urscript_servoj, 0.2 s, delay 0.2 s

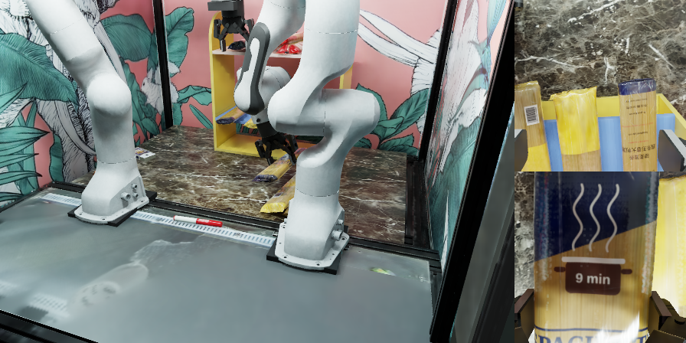R joints 15 -10 28 -164 -20 140 23, 250 -143 93, 3 -36 -93, -16 -92 35, 69. L joints -43 -24 10 -124 4 105 105, 382 71 425, 6 -4 -100, 10 99 -3, 85. Camera -897 -459 598, 86 30 -41, 33 -94 0
servoj([0.2627, -0.1711, 0.4929, -2.8624, -0.3418, 2.4512, 0.3957]) # right
rq_move(48) # right
servoj([-0.7587, -0.4171, 0.1765, -2.1716, 0.0746, 1.8294, 1.8399]) # left
rq_move(0) # left

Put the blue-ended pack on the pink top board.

servoj([0.3511, -0.3219, 0.4662, -2.9069, -0.1861, 2.3912, 0.2782]) # right
rq_move(167) # right
rq_move(1) # left
